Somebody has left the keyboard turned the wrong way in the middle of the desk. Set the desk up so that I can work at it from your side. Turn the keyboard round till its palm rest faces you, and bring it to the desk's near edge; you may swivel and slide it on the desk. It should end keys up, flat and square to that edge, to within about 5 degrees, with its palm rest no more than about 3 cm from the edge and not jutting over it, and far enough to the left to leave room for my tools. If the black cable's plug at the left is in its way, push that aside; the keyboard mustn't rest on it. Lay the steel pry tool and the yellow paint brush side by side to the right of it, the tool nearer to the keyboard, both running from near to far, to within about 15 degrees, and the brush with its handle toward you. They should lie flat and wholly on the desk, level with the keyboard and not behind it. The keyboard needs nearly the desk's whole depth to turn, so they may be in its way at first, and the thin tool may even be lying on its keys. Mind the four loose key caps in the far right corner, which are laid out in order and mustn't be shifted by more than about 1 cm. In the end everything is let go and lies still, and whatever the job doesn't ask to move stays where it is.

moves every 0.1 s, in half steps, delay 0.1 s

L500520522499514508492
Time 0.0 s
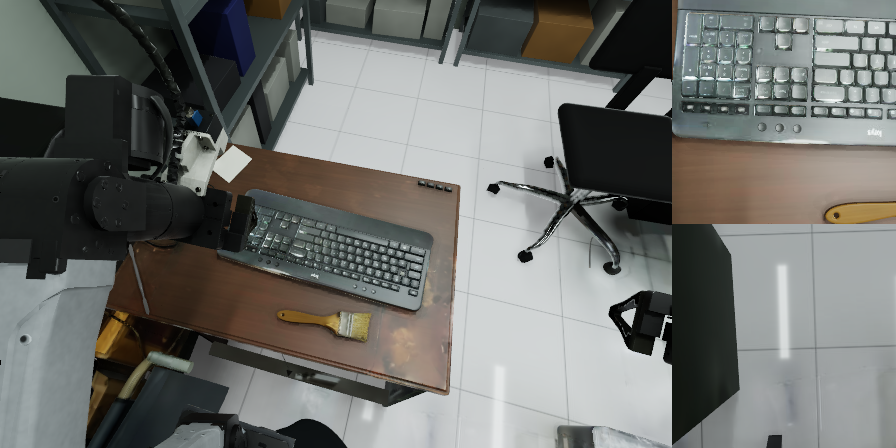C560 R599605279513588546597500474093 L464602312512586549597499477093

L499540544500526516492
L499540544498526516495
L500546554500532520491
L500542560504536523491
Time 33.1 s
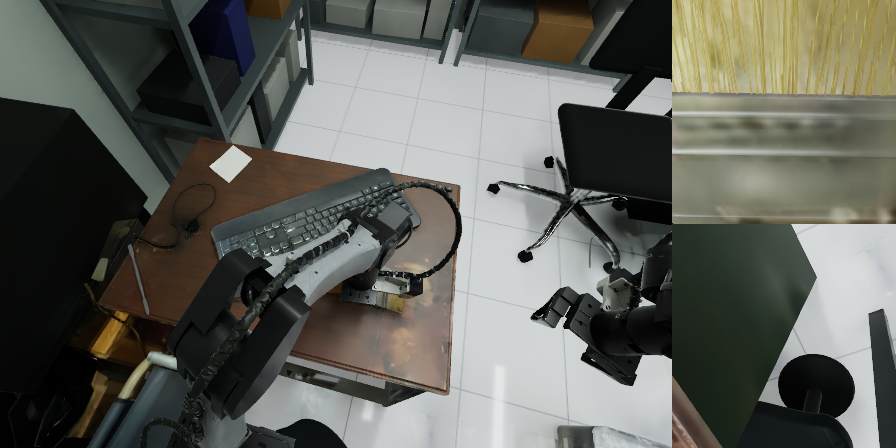C560 R595647283488598516576519438094 L514673309500600499486499401023

L491400491
L486436484
L482468480495502506490
L486476484
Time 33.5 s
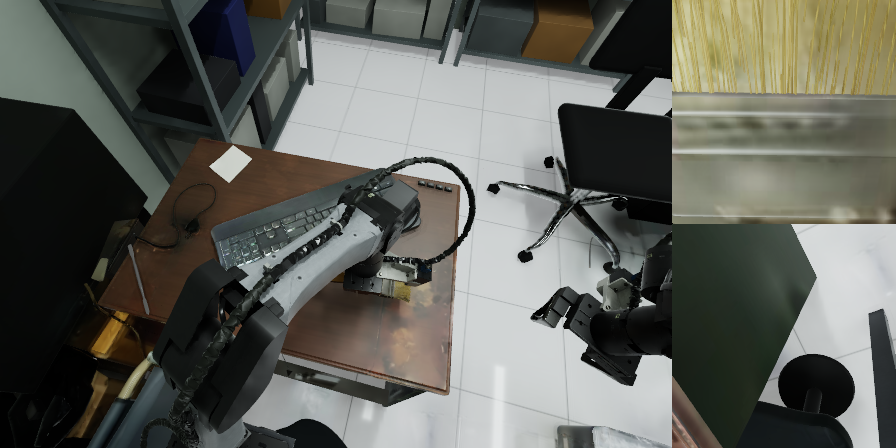C560 R595647283488598516576519438094 L514661310501600500486500401023

L491476491
L494476495
L496478498
L498480500
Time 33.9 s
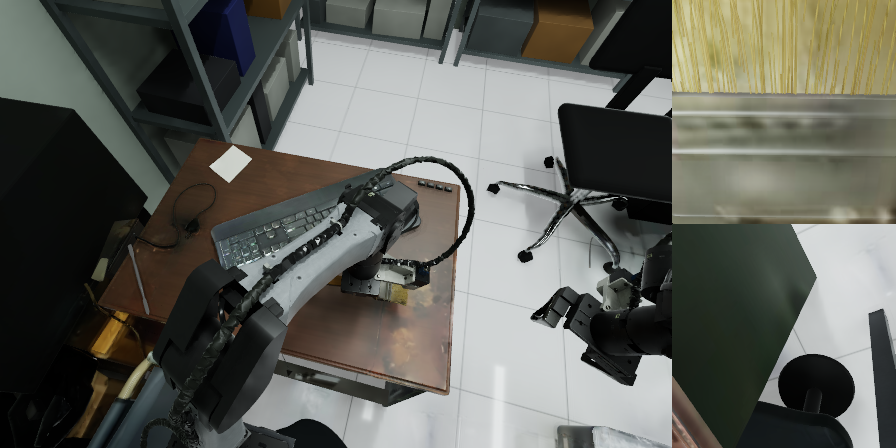C560 R595647283488598516576519438094 L513661309499600498486498401023

L500486502
L500492502
hold
hold
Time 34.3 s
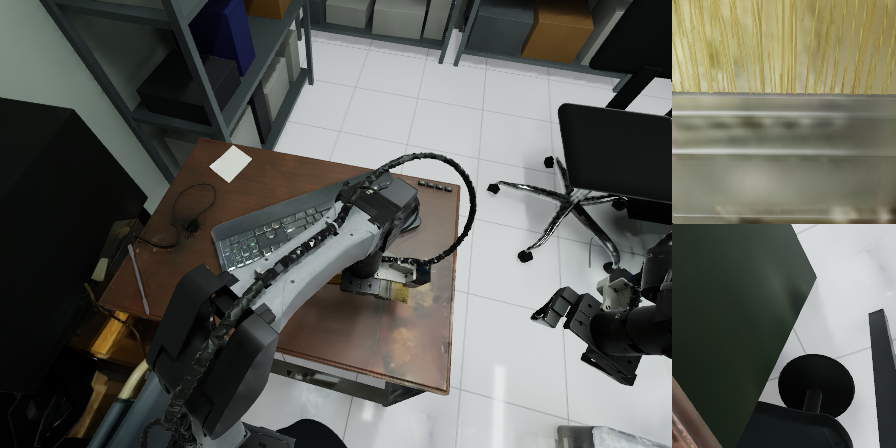C560 R595647283488598516576519438094 L513658309500600500486500401022

hold
L515502496500484500490
L529502489500468500490
L544500485500454500490
L550502483500446500490
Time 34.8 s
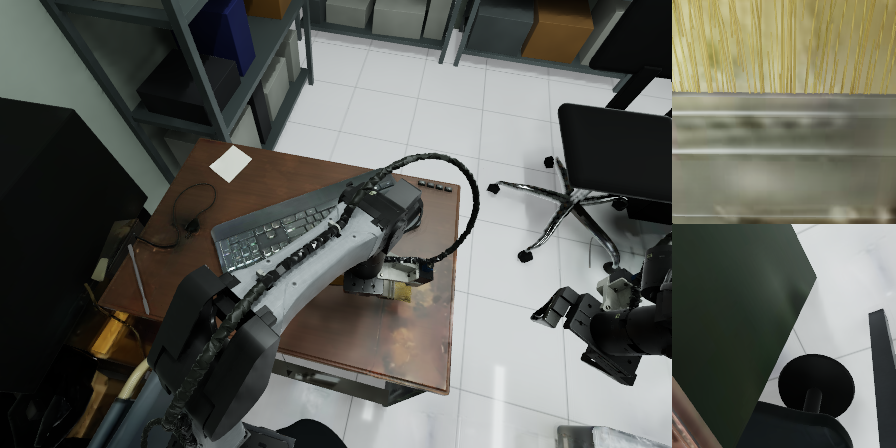C560 R595647283488598516576519438094 L515657308500600501492501400022

L548510483498440502490
L544518483494436503490
L542524482493436505490
L544522483493436505490
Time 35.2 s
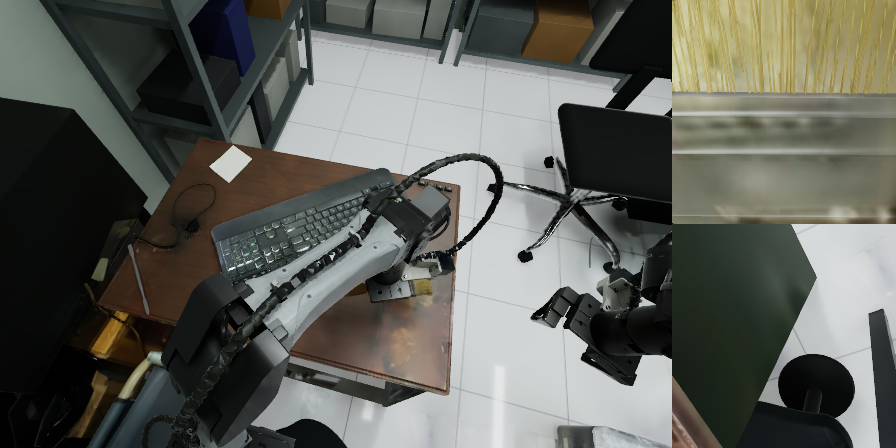C560 R595647283488598516576519438094 L523655305502600503517502401022

L544520483494436503490
L544520483494436503490
L544520483494434503490
L546522481493436505490
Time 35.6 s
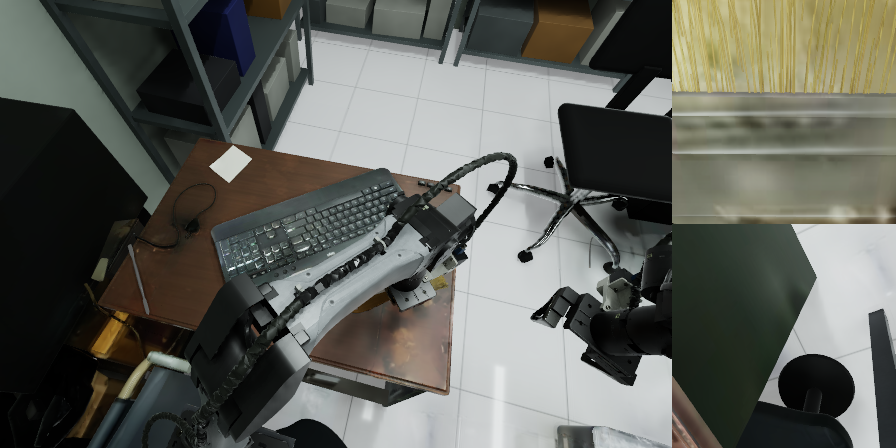C560 R595647283488598516576519438094 L532655302502600502546501411022

L546522481493436505490
L544522481493436505490
L542522480493434505490
L542524480493434505490
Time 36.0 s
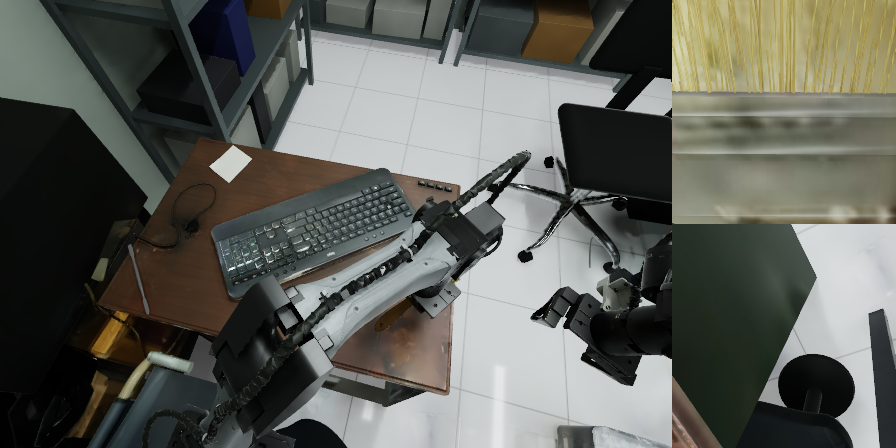C560 R595647283488598516576519438094 L540654299502600502569500427022

L544524481493436505490
L544526481493436505490
L544530481493436505490
L543534478493436505490
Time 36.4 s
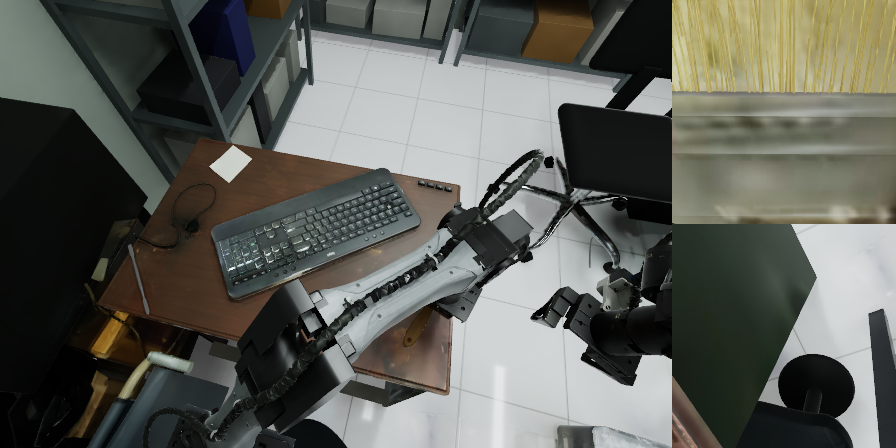C560 R595647283488598516576519438094 L548654296502600502586499449022

L541556478493438507490
L538574480493440507490
L526596487493456507490
L519608494496470504490
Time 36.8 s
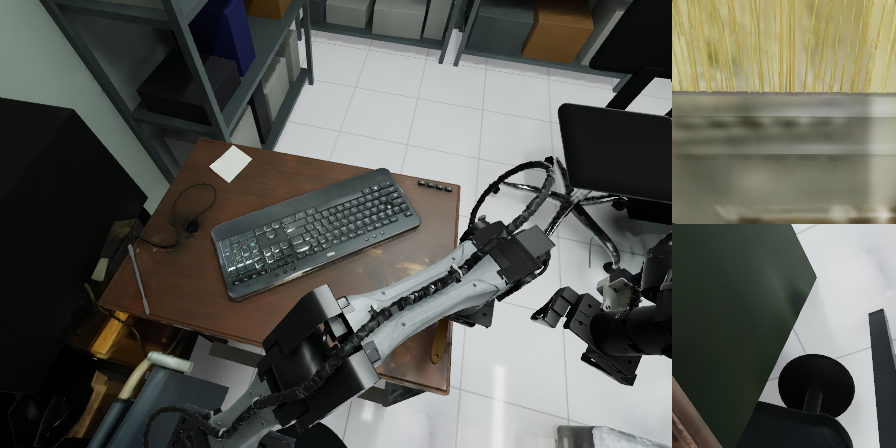C560 R595647283488598516576519438093 L553658293501600501595499469022

L510602499498482502490
L508594499498488502490
L510580503498492502490
L508574503498494502490
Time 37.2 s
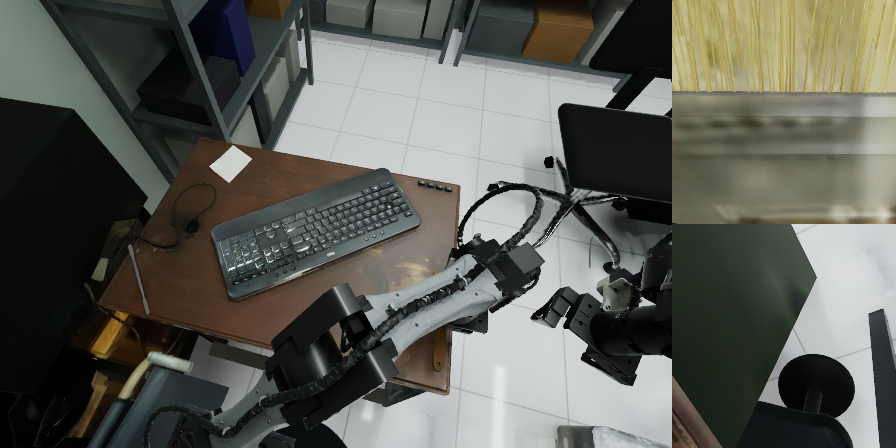C560 R595647283488598516576519438093 L554669292501600500597499478022

L504562500498494504490
L498554498498496504490
L498544496497496506517
L496542496495496506517
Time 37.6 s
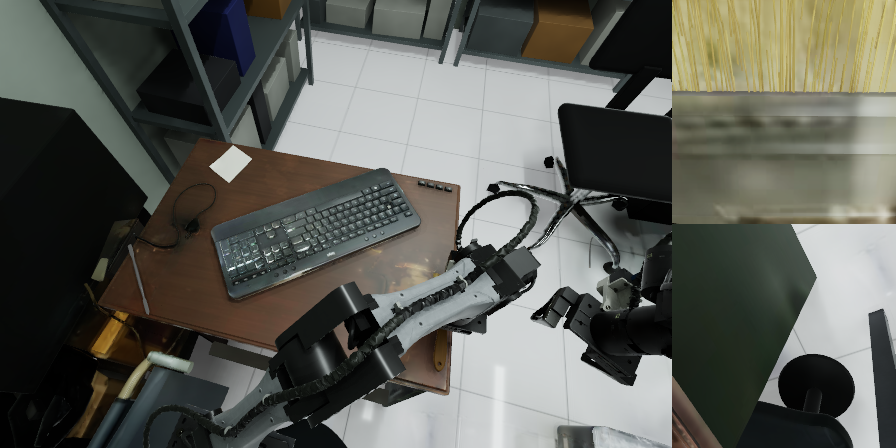C560 R595647283488598516576519438093 L555672293502600501598498478023

L496538496495496506515
L496538496495496506500
L494534495495498506500
L494524495
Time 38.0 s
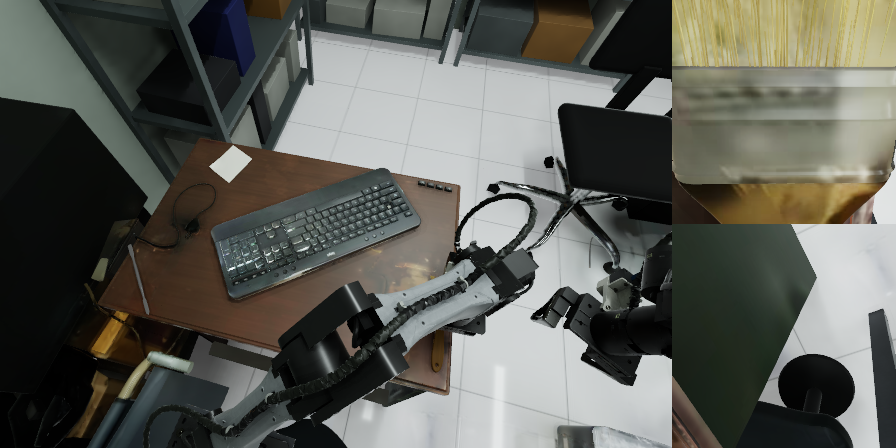C560 R595647283488598516576519438093 L555675293501600500598499479037

L496486496
L498450498
L494410501
L489378505
